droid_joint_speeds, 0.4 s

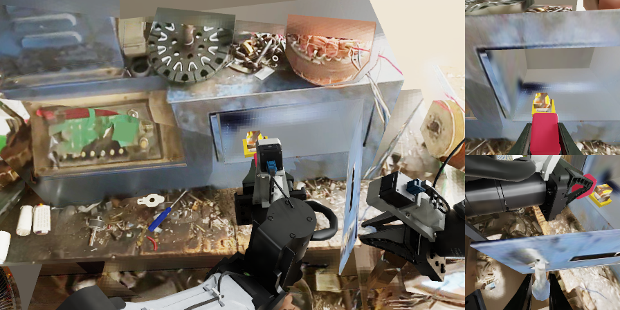R joints -46 62 46 -87 -54 -106, 174 -212 185, 49 66 -57, 80 -59 0, 18. L joints -61 105 50 42 -47 -8, 335 -114 173, 96 -22 -16, -23 -97 -2, 28. Camera 3 -2 712, 56 -11 -82, -29 -95 -8

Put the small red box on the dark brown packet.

[0.01, 0.00, 0.00, 0.01, 0.00, 0.01, 0.86, 0.17, 0.17, 0.22, 0.00, 0.16, 0.05, 0.73]
